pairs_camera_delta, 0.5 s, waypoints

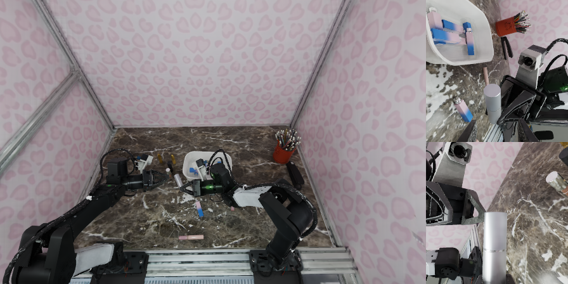R -123 196 799, -96 12 25, 26 18 95, 20. L -200 153 789, 91 -4 42, 36 -46 -81, 40. Camera 885, 1 -64 -77

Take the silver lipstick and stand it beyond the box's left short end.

R: position x=+0 y=-2 z=-2 rotation rx=+0.5 ry=-0.1 rz=+0.2 grip=-20 | L: position x=+1 y=+2 z=-1 rotation rx=-0.2 ry=+0.7 rz=+0.2 grip=-1
